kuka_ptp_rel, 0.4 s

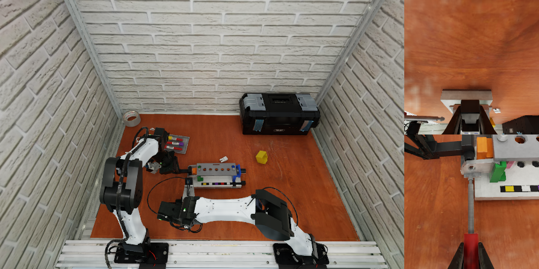R joints 80 128 99 -52 40 75, 190 128 62, 64 1 -77, 2 -100 0, 16. L joints -7 104 72 -54 25 -99, 327 194 67, 0 -42 -91, 100 2 -1, 19. Camera -118 80 895, 62 0 -78, 0 -100 1

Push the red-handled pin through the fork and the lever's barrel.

R: GRIP(0.0)
L: PTP_REL {A1 -0.17, A2 0.24, A3 -0.60, A4 0.95, A5 -0.02, A6 -0.19}
L: GRIP(0.0)
